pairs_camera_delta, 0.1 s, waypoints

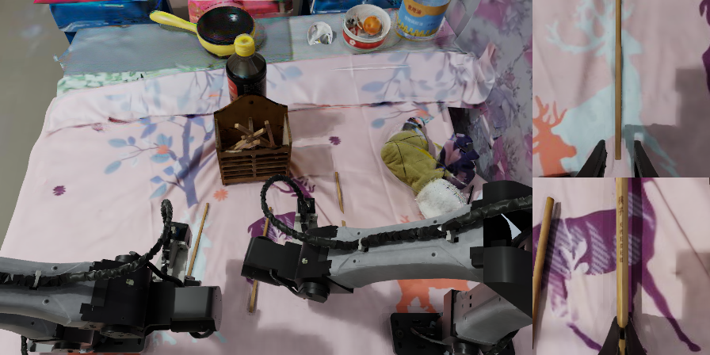R 70 155 732, 3 8 100, 100 0 -3, 6. L -149 192 678, 7 10 99, 99 15 -8, 26. Camera 733, -1 -49 -87

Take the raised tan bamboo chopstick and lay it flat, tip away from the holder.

R: position x=+1 y=+1 z=+0 rotation rx=-0.8 ry=-0.3 rz=-0.3 grip=-6 | L: position x=-1 y=-2 z=+0 rotation rx=+0.5 ry=-0.3 rz=-0.1 grip=+1
